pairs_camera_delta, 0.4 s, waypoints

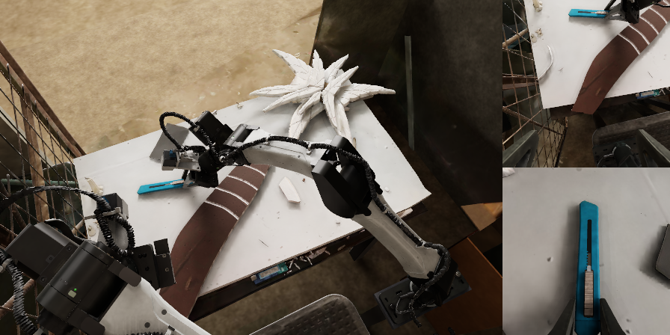R -170 36 962, -67 46 58, -16 -86 49, 23. L -189 158 597, -5 9 99, 98 -21 7, 93. Camera 873, 0 -50 -87

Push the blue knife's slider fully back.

R: position x=-7 y=-2 z=+7 rotation rx=-0.6 ry=-1.0 rz=+2.0 grip=-23 | L: position x=-3 y=+2 z=-5 rotation rx=-0.5 ry=-2.1 rz=+0.5 grip=+1
